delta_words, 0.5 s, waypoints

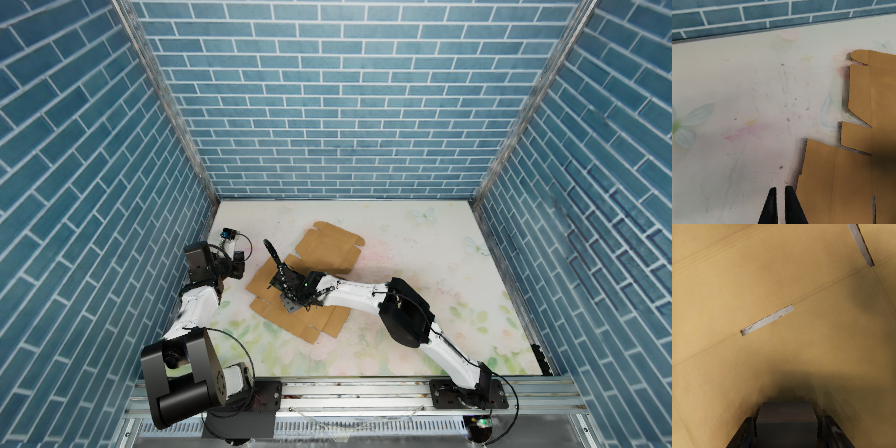R -129 871 405, -27 89 37, 81 0 59, 41. L -297 740 486, 17 55 82, 98 -1 -20, 5. Camera 888, 1 77 64, 100 -1 0

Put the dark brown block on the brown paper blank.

R left 3 up 39 near 1 tipaway 1 tipleft 2 open 1 L right 0 tipaway 0 close 5
